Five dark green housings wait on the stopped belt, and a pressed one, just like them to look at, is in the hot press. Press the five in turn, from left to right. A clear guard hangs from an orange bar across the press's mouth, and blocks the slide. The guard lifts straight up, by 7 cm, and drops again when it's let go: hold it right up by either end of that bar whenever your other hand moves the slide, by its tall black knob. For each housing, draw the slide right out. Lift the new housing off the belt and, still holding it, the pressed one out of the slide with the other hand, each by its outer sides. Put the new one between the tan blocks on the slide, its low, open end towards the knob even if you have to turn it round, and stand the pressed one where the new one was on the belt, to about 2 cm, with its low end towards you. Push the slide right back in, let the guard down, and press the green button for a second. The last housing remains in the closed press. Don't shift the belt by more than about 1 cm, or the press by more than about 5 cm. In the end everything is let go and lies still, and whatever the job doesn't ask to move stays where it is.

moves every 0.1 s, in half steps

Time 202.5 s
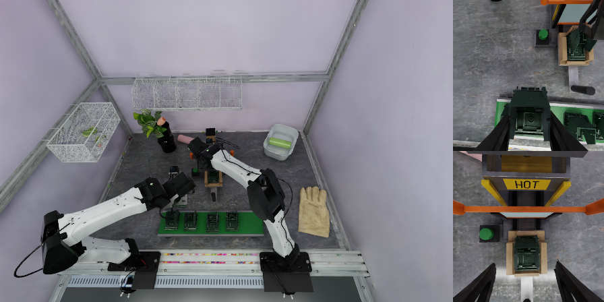C551 R480690384498586551600498508072 L449684342495585552600502507046

R500504497
hold
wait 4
R496506501
R494512503500498503500
R494528503
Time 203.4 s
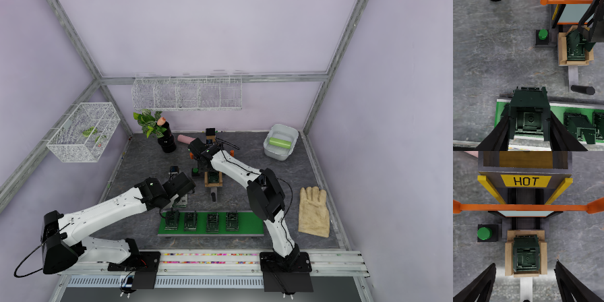C551 R480692384498586551600497508072 L449684342495585552600502507046

R494540503500496503500
R494546503
R493548504
R492542506501496504500
R490536507
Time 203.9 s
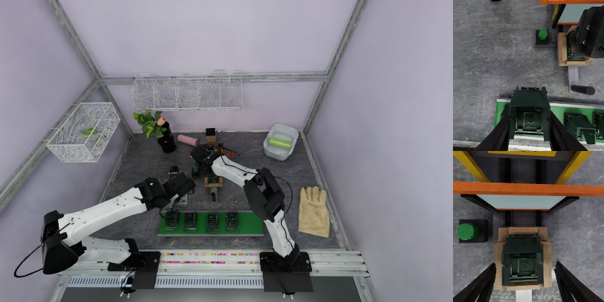C551 R481702383499587550600496508072 L449684342495585552600502507046

R489522509501496504500
R489512506
R490504504
R492500503
R496500501
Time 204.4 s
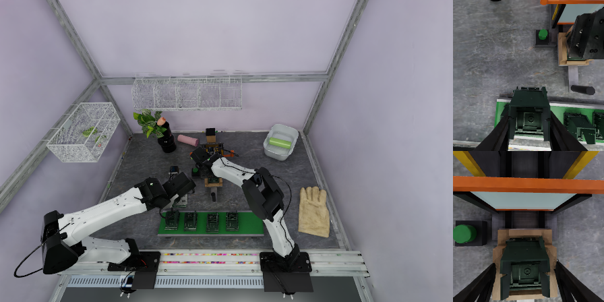C551 R481705383499586550600497508072 L449684342495585552600502507046

R496500501
R496500501
R494500500
hold
hold
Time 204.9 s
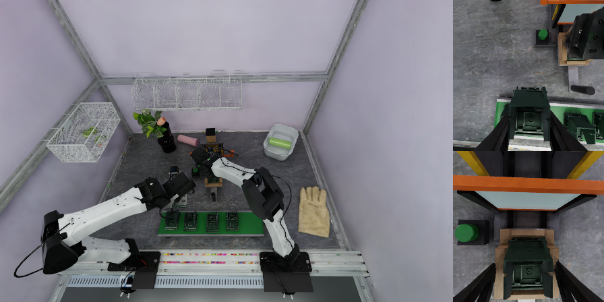C551 R480705383497586550600498509072 L449684342495585552600502507046

hold
hold
hold
R501500501500500500460
R501500501500500500460
